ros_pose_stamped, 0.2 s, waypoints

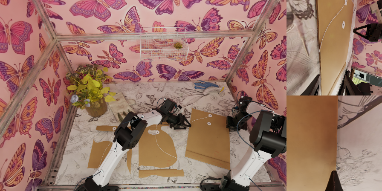R 319 -444 30, 0 1 -100, -31 -95 -1, 0. L 342 -183 42, -21 -86 -47, -13 -45 88, 43. Camera -111 69 904, 63 1 -78, -1 -100 -2
right_pose: {position: {x: 0.3189, y: -0.4439, z: 0.0302}, orientation: {x: -0.988, y: 0.156, z: 0.003, w: 0.006}}
right_gripper: {position: 0.0000}
left_pose: {position: {x: 0.3421, y: -0.1830, z: 0.0421}, orientation: {x: 0.850, y: -0.109, z: -0.055, w: 0.513}}
left_gripper: {position: 0.0426}

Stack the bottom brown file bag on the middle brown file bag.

right_pose: {position: {x: 0.3169, y: -0.4439, z: 0.0262}, orientation: {x: -0.987, y: 0.158, z: 0.004, w: 0.003}}
left_pose: {position: {x: 0.3380, y: -0.1850, z: 0.0361}, orientation: {x: 0.850, y: -0.110, z: -0.055, w: 0.513}}
left_gripper: {position: 0.0437}
